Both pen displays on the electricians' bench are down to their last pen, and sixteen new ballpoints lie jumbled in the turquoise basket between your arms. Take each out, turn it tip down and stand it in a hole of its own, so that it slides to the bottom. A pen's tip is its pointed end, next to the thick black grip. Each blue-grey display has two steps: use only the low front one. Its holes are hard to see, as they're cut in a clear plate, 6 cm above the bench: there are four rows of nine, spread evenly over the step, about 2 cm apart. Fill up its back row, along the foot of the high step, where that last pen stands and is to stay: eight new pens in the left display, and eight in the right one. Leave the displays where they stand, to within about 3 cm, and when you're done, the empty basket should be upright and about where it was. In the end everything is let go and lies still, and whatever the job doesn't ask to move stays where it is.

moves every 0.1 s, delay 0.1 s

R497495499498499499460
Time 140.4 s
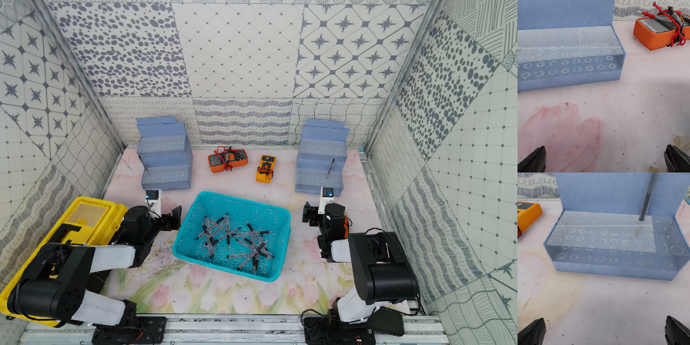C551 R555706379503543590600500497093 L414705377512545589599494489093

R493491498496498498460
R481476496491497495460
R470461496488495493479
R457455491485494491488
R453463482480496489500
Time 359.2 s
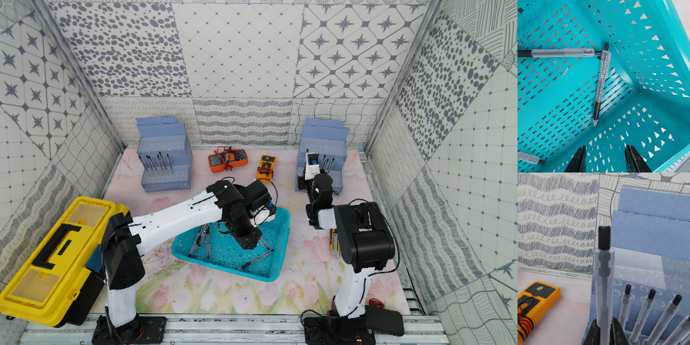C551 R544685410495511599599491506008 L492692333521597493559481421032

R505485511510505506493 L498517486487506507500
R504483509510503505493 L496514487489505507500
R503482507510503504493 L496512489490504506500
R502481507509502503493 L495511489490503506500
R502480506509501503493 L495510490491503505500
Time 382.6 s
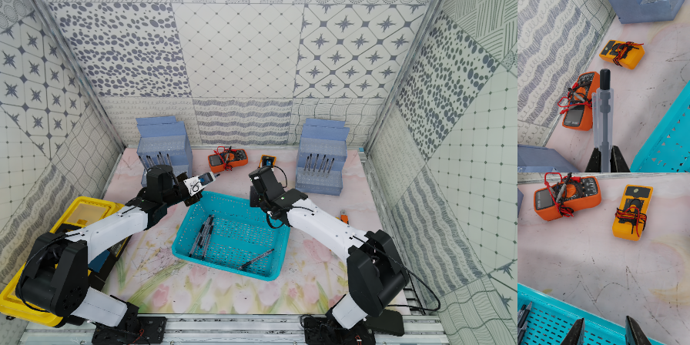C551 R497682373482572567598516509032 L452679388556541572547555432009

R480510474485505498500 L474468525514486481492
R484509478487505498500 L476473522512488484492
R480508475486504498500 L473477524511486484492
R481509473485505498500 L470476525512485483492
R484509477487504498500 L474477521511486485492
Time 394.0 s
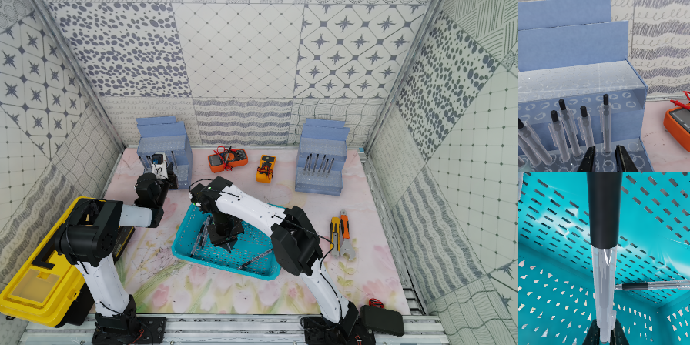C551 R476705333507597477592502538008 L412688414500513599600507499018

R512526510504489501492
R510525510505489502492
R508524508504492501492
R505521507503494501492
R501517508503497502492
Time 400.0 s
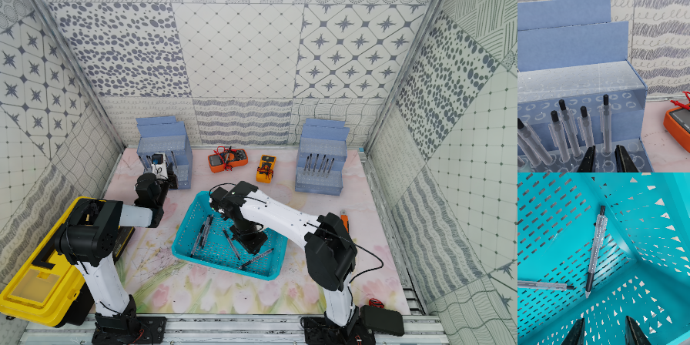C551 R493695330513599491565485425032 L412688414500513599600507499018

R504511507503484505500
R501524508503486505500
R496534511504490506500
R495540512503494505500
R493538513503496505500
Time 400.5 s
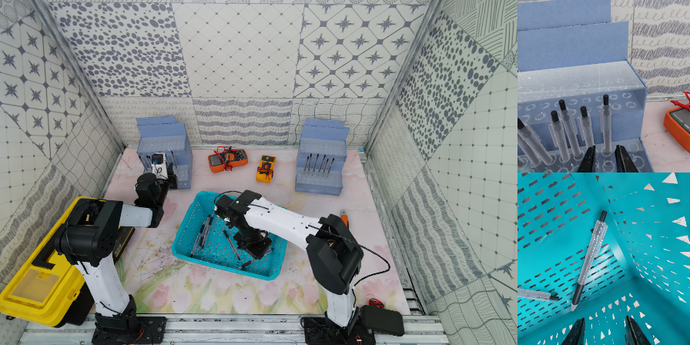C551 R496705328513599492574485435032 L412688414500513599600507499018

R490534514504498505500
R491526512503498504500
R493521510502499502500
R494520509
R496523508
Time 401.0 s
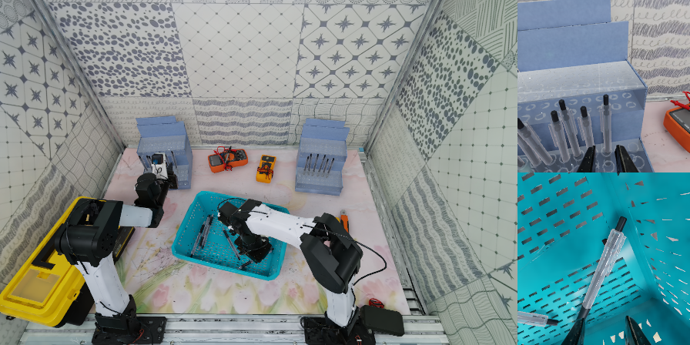C551 R495712330509599495576490436032 L412688414500513599600507499018

R498521506
R498517506
R497512506
R498510506
R499510505
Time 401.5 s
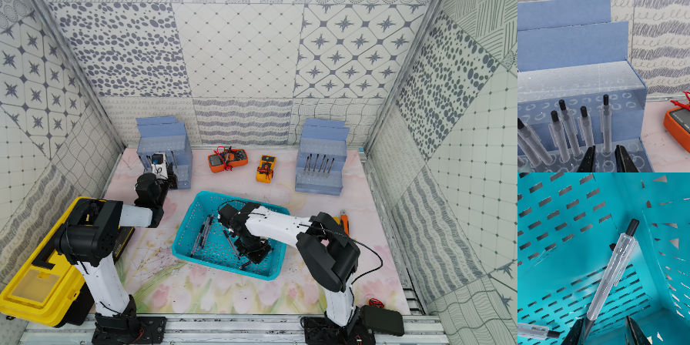C551 R494715330509600496576491436032 L412688414500513599600507499018

R500510504
R500514503
R501517502
R500515501
R499512501
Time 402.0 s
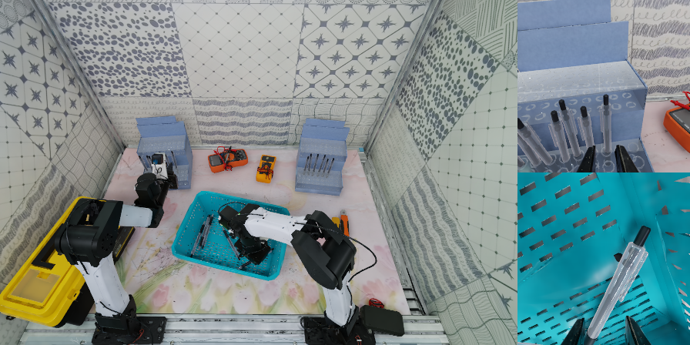C551 R495720330510599495576489436032 L412688414500513599600507499018

R498506503
R498503502
R498502505500500501468
R497502508500500501468
R498502510500500500486
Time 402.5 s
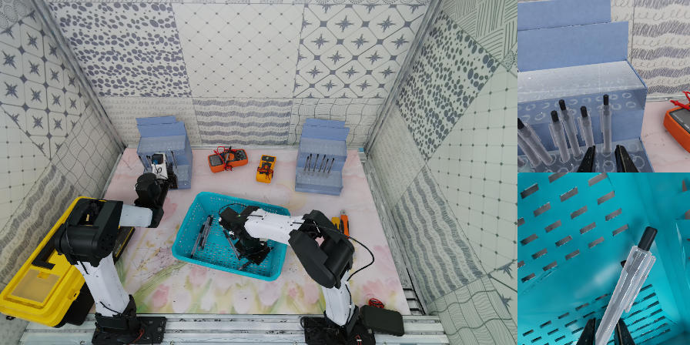C551 R494721333508600498576492435008 L412688414500513599600507499018

R498502505497499499492
R498498505498499500492
R498494504499500500492
R498479503
R498463502
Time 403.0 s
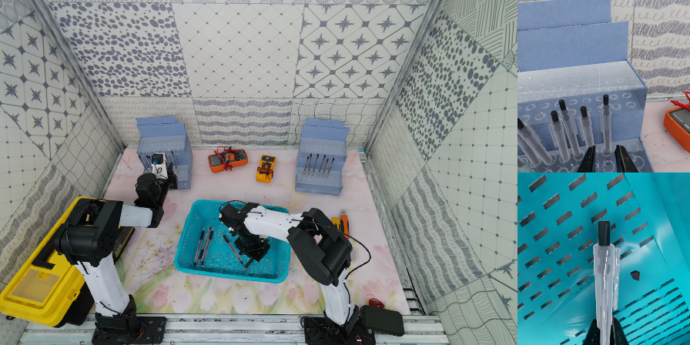C551 R494721334509599496576490436008 L412688414500513599600507499018

R498446501
R501435499
R504434496
R507439494
R509458491
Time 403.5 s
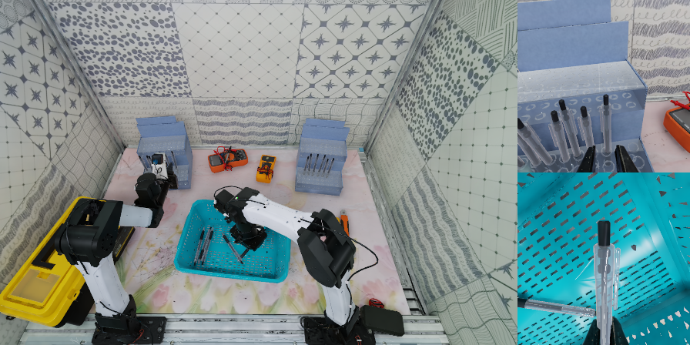C551 R491702337507600498576493436008 L412688414500513599600507499018

R509474491497500498492
R508484492
R505486495
R502487497
R501487498
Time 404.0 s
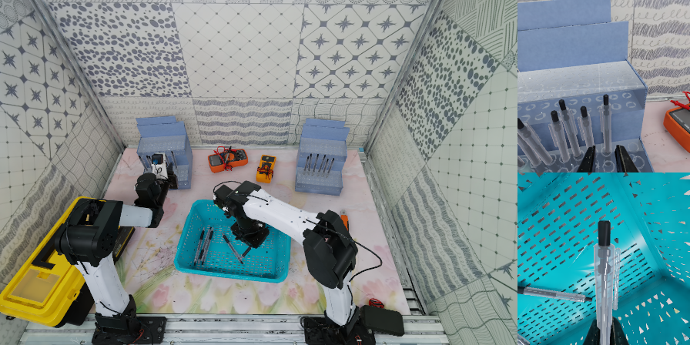C551 R493699335511599495576488436008 L412688414500513599600507499018

R500488499
R500490499
R500495499
hold
R499502499
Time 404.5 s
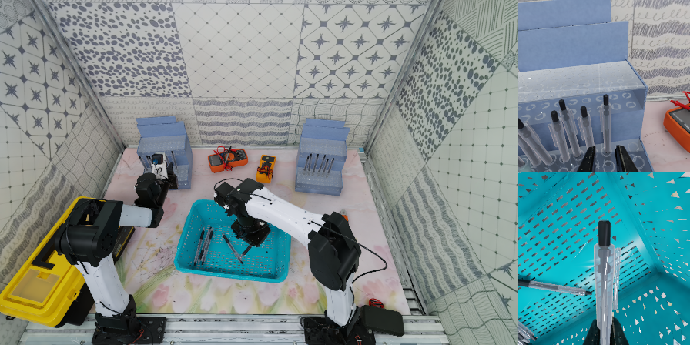C551 R493695335509599496576490436008 L412688414500513599600507499018

R499502499
R499502500
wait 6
R500496501503499499492 L501499500499503502500
R501492503506497499492 L502499499499505504500
R504478508512494497492 L505497497497510509500
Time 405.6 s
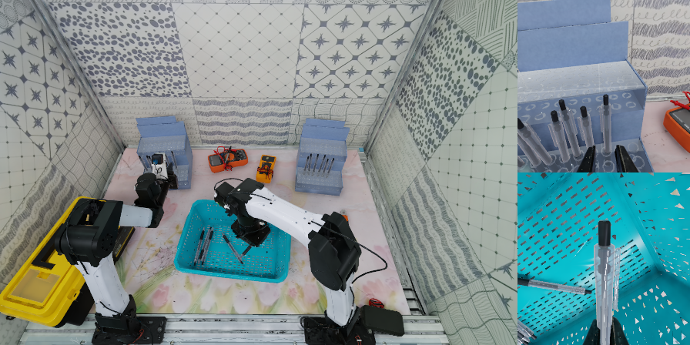C551 R493695335509599496576490436008 L412688414501513599600507498018

R508464513518492496492 L507494494495515513500
R507465511517492496492 L506494494495513512500
R511461515518492495492 L510492492495515512515
R516463519519491493492 L515496489494517513515
R516467519518492493492 L514498489494516513508
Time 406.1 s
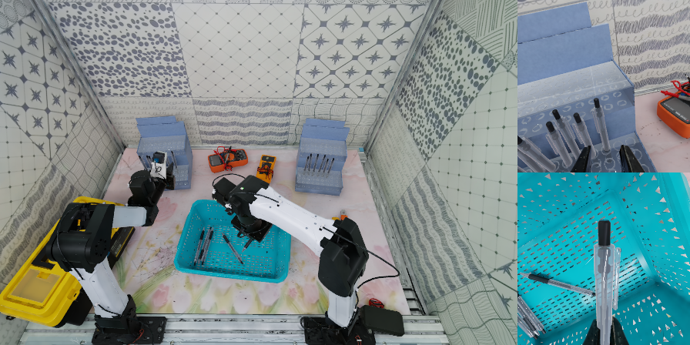C551 R495684340512598514581499442008 L414686412513518597597520483032

R520466524520491493492 L517497486494517514500
R522466530522490493492 L520498483494518515500
R519472528519491494492 L517499484494516513500
R521479534521491494492 L520500480494517514500
R523486539523490493492 L524503476493519516500
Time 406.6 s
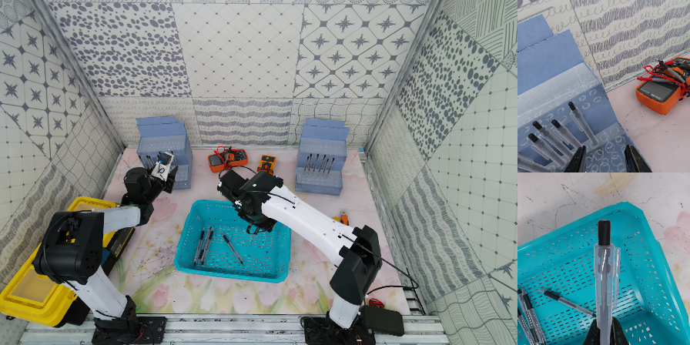C551 R502674347514593535587505452008 L419683407527526593588533465032

R517492532519492494492 L520504480494515512500
R515490537523490495492 L523504477493517513500
R515489542526489496492 L529506473492519515500
R512490536521492497492 L525506477493516512500
R513486541524491497492 L526502475494518513500
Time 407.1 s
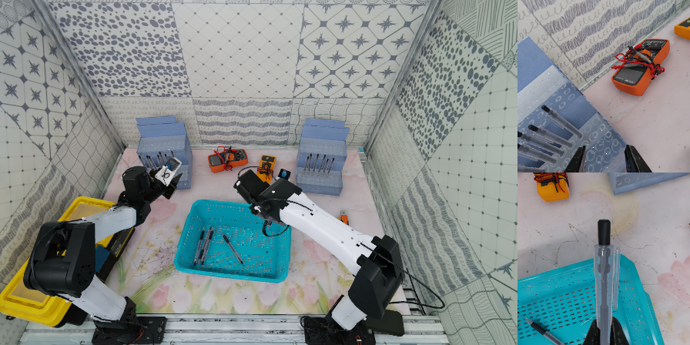C551 R513676356517584552593505463008 L426684400538537585574543448032

R511484546527489497492 L527502474494519515500
R510488536522492498492 L523500479495516512500
R511483540525491498492 L526495477495518512500
R510480545528490498492 L526495475495519514500
R508483536523492498492 L521495479496516511500
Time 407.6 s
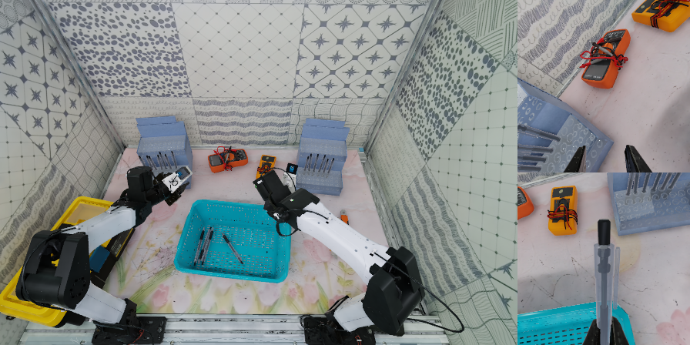C551 R520677367513571570597506476008 L433686392545549575556550434032

R509479541526491499492 L524496476495517512500
R507475544529488499492 L525498473494518513500
R505479534524490500492 L521497477495515511500
R507474539526489500492 L522496474495517512500
R505470543529487501492 L522497472494518514500
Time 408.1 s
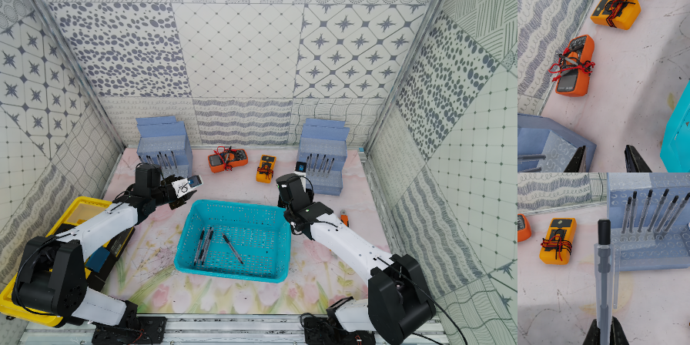C551 R528678378510555583599503485008 L441686384550559563535553423032

R502474534525489501492 L518496477495515511500
R506474536527488500492 L519497475495515513500
R505474540529486499492 L518499471494516515500
R502479532524488500492 L516497476495513512500
R506478533526488499492 L517497474494515513500
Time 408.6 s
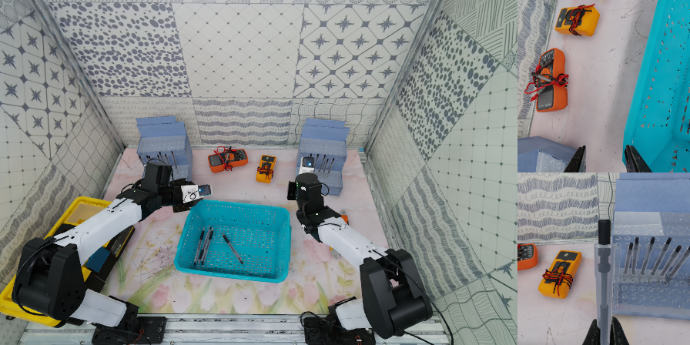C551 R537678390503537593600502496008 L450685376552570550510553416032

R504471535530486498492 L517501472493516515500
R507476538532484498492 L522501467492519518500
R512480536532485497492 L525505464491521520500
R506481529528486498492 L521510462489520521500
R501481524524488498492 L519512462488520522500
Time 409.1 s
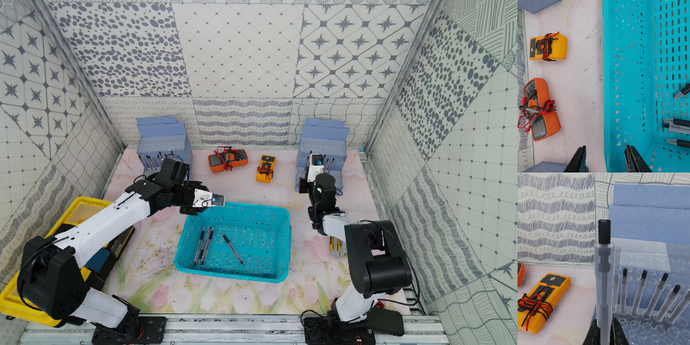C551 R545682403493517598600498508008 L461683367548580536482549415032

R497483521520491499492 L517511462488520522500
R497486521517494500492 L516509462489520523500
R497488518515496501492 L513509462489520523500
R498490515512497501492 L511509463489520523500
R498486511511497501492 L508513466489520523500
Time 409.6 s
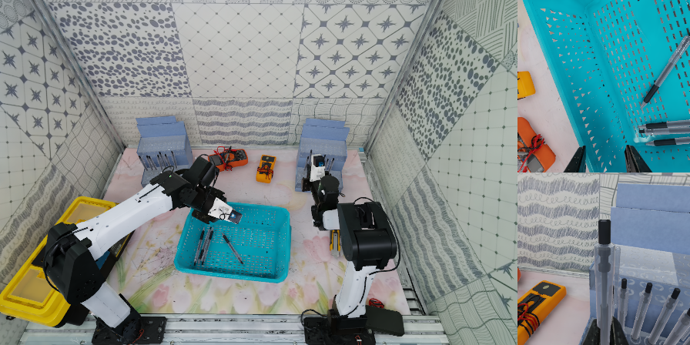C551 R546687410487510599599496514008 L472684356535592519450536421032

R498482508511498501492 L505516467489520524500
R497481505510498501492 L500521471489519523500
R497483504509498501492 L496522475490517521500
R497484503508498501492 L493521479491514518500
R497485503508499501493 L492514483492510514500
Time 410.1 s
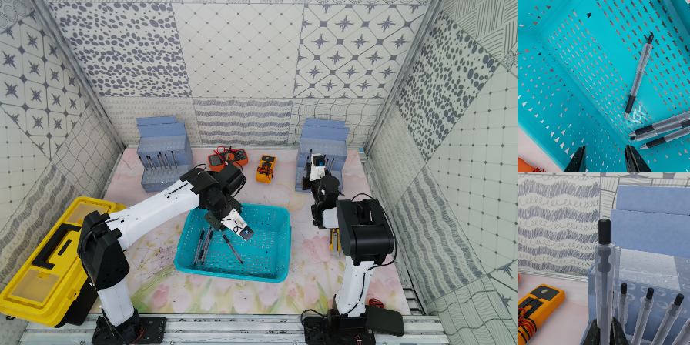C551 R546686411486507599599496515008 L476691349517598507429517432032

R498487503507499501492 L493511486493509512500
R499489502506499500492 L493509488493509511500
R499492501504500500492 L494510488493509511500
R499495500 L494511487493509511500
L493511486493509511500
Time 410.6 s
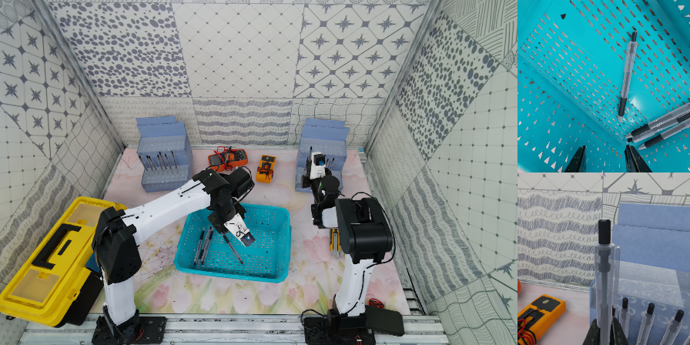C551 R545682412485500599599495515008 L477694348509600504422509438032

L493508487494507509500
L492506488494506508500
L493505488494506508500
L493504489494505507500
L493504488494504507500
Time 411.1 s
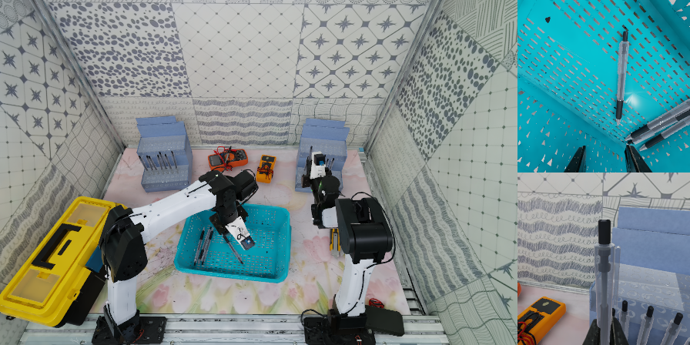C551 R545682412485500599599495515008 L477696347505600502418505443032

L493503488494503506500
R501502500 L493502488495502506500
L493502489495502505500
L493502489495502505500
L493502490495502505500
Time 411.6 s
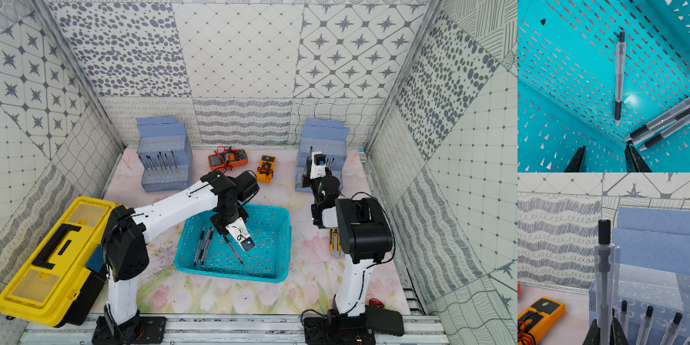C551 R546682412485500599599495515008 L476697346503600501417503444032

L494501492496501504500
L496501494497501503500
L498500497
hold
hold
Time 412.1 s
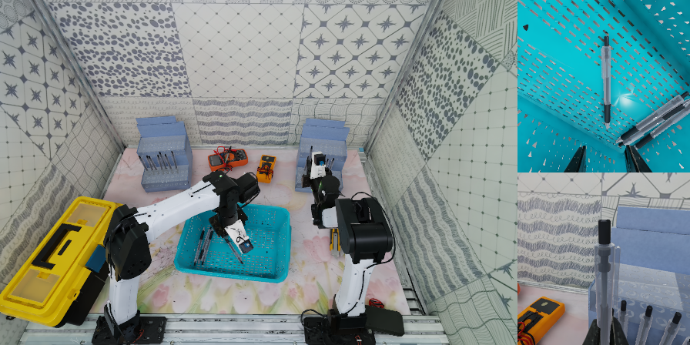C551 R546682412485500599599495515008 L475697344499600498417497445032

hold
hold
hold
R496500500 L501503499501499499489
R491500501 L501507498501499499489
R486499502501499500493 L502522496501498500494
